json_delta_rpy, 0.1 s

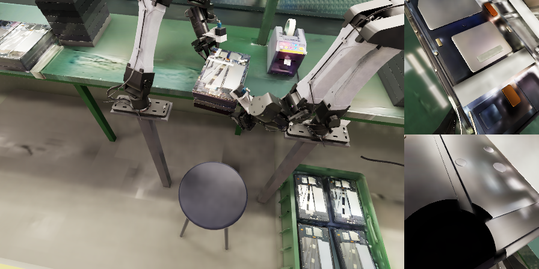R 36 -33 15, 52 67 -53, 84 -51 19, 57. L 267 89 47, -48 -48 -74, -77 63 9, 42. Camera -482 10 603, 55 9 -83, 17 -99 1

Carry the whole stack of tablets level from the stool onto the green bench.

{"right": {"grip": 0.60}, "left": {"grip": 0.43}}
